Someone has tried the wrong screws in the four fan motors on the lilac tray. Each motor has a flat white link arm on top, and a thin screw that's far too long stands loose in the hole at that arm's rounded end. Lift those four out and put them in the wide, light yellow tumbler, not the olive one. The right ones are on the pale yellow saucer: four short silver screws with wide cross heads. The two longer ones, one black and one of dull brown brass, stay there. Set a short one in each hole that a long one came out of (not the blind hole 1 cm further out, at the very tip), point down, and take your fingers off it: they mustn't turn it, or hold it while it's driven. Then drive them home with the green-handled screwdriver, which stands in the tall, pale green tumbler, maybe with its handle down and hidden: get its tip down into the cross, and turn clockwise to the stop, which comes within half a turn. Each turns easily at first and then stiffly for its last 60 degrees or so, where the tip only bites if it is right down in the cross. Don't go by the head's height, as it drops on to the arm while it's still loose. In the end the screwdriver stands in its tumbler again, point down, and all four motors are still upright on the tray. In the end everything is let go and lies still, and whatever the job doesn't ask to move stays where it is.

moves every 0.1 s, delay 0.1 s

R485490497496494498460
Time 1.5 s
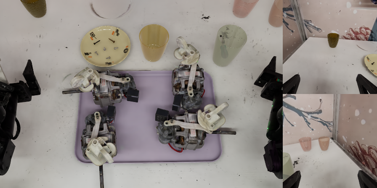C564 R594640340538511592592500462092 L422646346486516598599502514092

R469481493491487496460
R458475491488482494460
R455481492485481493465
R466502495482485492474
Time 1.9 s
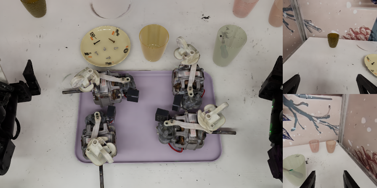C564 R586630338527510596596498473035 L422646346486516598599502514092

R465512493478484491492
R463510490479483490500
R468500492485486493500
R466495491487484493500
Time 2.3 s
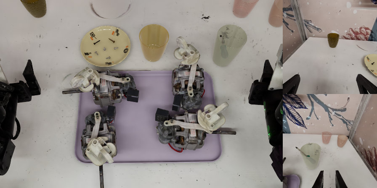C564 R575630336512525596599488491018 L422646346486516598599502514092

R465497490486483492500
R471496491489486493500
R467493490490484493500
R464494489490483493500
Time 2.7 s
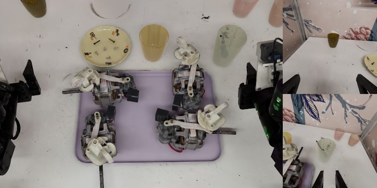C564 R565629334499537593598482508018 L422646346486516598599502514092

R469493491492485495500
R467492491492484495500
R464496489491482494500
R469496491493485495500
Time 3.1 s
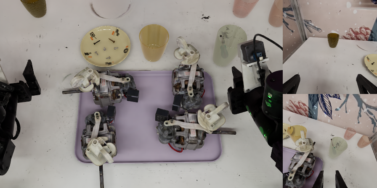C564 R555628332487546588595479525018 L422646346486516598599502514092

R466494490493483495500
R463493490492482494500
R468492492494485496500
R465492491494483496500
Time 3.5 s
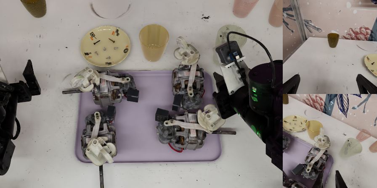C564 R544628329475554580588477543018 L422646346486516598599502514092

R464495489493482495500
R469494491495484496500
R465493490494482497500
R463494488493481496500
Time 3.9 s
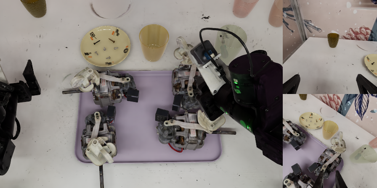C564 R534628327466561571579477557018 L422646346486516598599502514092

R467493490495484497500
R464494489494482497500
R463495487493481496500
R467494490495484497500
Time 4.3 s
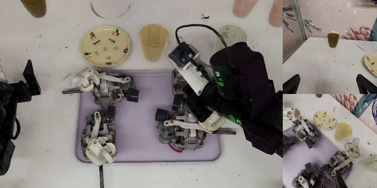C564 R524628324458568560568479571018 L422646346486516598599502514092

R464496488494482497500
R463498486493480497500
R468497489494483498500
R464499487494481498500
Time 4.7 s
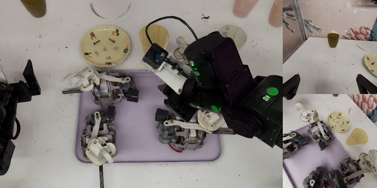C564 R513628322451574547554483582018 L422646346486516598599502514092

R462501484493480497500
R466499487494482498500
R464503486494481498500
R464505485493480498500
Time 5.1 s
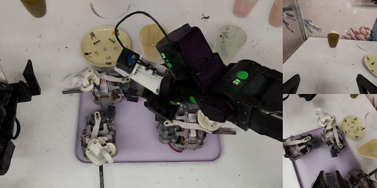C564 R502630320447578534539487591018 L422646346486516598599502514092

R467504486494483498500
R465507485493482498500
R467509484493482498500
R466509486493482498500
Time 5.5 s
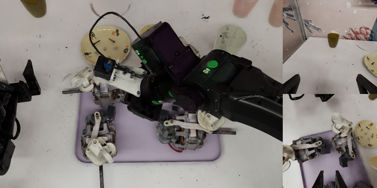C564 R492634317446582520525493597018 L422646346486516598599502514092

R470510487493484499500
R477508488494487499500
R481505490496489500500
R483503491497491500500
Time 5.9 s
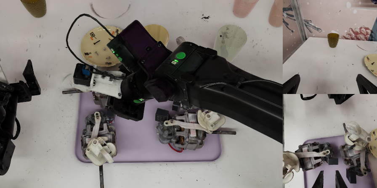C564 R484638316446584508512498599018 L422646346486516598599502514092

R485502492497492500500
R487501493497493500500
R488501494497494500500
R488502493497494500500
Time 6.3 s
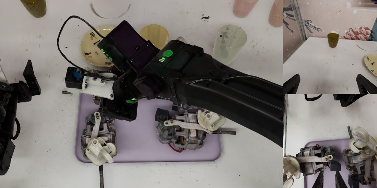C564 R480640315446584504507500600018 L422646346486516598599502514092

R488502493497494500500
R490502493498494500500
R493500493498495500500
R495498494498496501500
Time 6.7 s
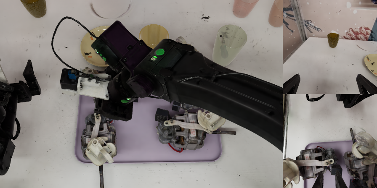C564 R478641315447585502505501600018 L422646346486516598599502514092

R495497494498496501500
R495497495499497501500
R495497495499497501500
R496498496
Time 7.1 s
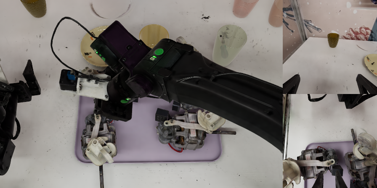C564 R477641314447584500503501600018 L422646346486516598599502514092

R497500497
R499501498
hold
hold
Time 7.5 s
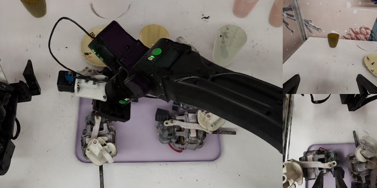C564 R477641314446584499501502600018 L422646346486516598599502513092

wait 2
R500505501
R500511501
R499516502
R498521502
R498523502
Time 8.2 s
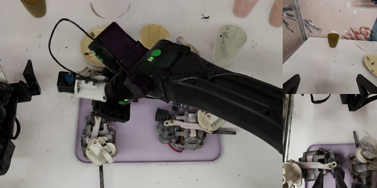C564 R476642314446584499501502600018 L422646346486516598599502513092

R498521503501500501500
R499515502
R499513502
R499512502
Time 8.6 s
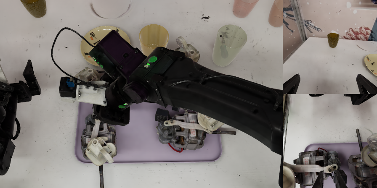C564 R476647314446584498501502600018 L422646346486516598599502513092

R500512502
R502514500500500500500
R503515499499500499500
R503515499
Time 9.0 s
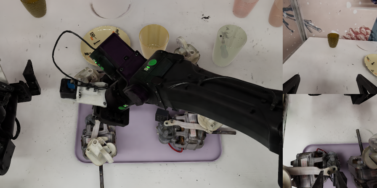C564 R475649314445584499501502600018 L422646346486516598599502513092

R503512500
R503510500
R502508500
R503507500
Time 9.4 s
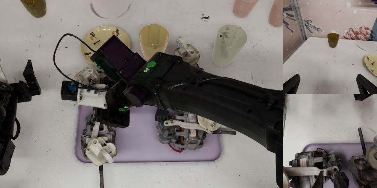C564 R476650314446584498500502600018 L422646346486516598599502513092

R503507500
R503508500
R502506501
R501503502
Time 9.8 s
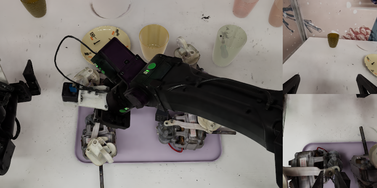C564 R476652313446584498500503600018 L422646346486516598599502513092

R500501502
hold
hold
hold
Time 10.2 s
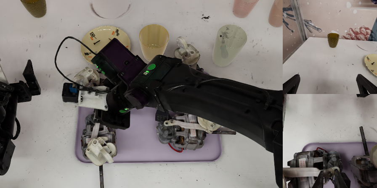C564 R476652313446584498500502600018 L422646346486516598599502513092

R501500500500501499495
R501500500500501499495
R501500500500501499494
R501500501500501499495
R501500501500501499495
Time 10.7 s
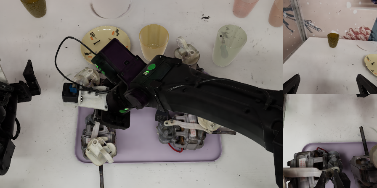C564 R476652313446584498500502600010 L422646346486516598599502513092

R501500501500501500495
R501500500500500500495
hold
hold
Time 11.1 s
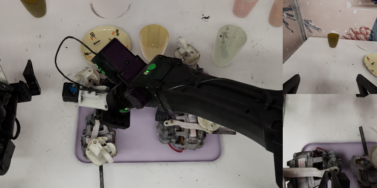C564 R476652314446584499501502600005 L422646346486516598599502513092

hold
R501500500500500500507
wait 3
R501496499
R501491499
R502487499499500499500
R502483498
R504477498498501498500
R506474497498501497500
R509470503497505496500
R513467509497509496500
